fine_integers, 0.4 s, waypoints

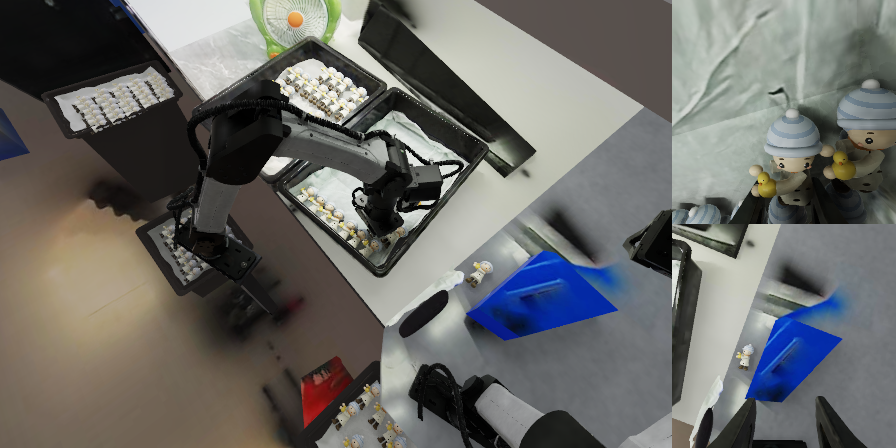R 272 -352 314, 46 1 -89, 0 -100 -1, 43. L 235 18 33, 0 1 -100, -47 -88 -1, 32. Camera -84 -76 715, 37 23 -90, 53 -85 0
27182,-35227,31433,-30370,1,-7481,4250,23495,1773,3298,-30368,7604,121,3235

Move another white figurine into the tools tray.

27188,-35223,31439,-30364,-1,-7504,4210,23545,1808,3278,-30368,7582,118,0
